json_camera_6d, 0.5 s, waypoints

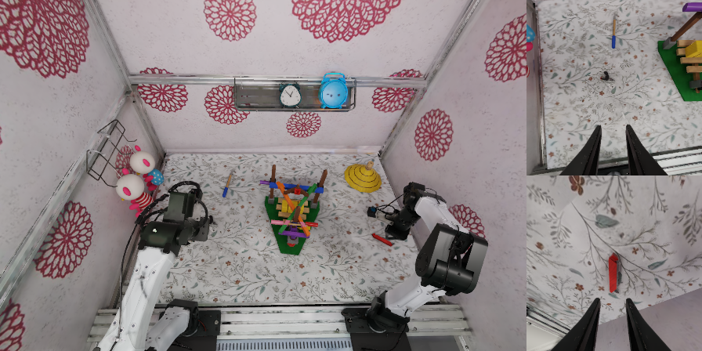R 490 226 903, -1 62 79, 54 -66 52, 34. L -207 163 756, 4 14 99, 99 12 -6, 33. Camera 909, 2 -62 -79
{"right": {"position": [0.490, 0.226, 0.903], "rotation": [-0.844, -0.426, 0.327, 0.537, -0.663, 0.522], "gripper": 0.034}, "left": {"position": [-0.207, 0.163, 0.756], "rotation": [0.125, -0.983, 0.131, 0.991, 0.118, -0.057], "gripper": 0.033}}

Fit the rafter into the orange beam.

{"right": {"position": [0.491, 0.244, 0.935], "rotation": [-0.847, -0.439, 0.298, 0.531, -0.691, 0.491], "gripper": 0.035}, "left": {"position": [-0.207, 0.163, 0.756], "rotation": [0.125, -0.983, 0.133, 0.991, 0.118, -0.057], "gripper": 0.034}}
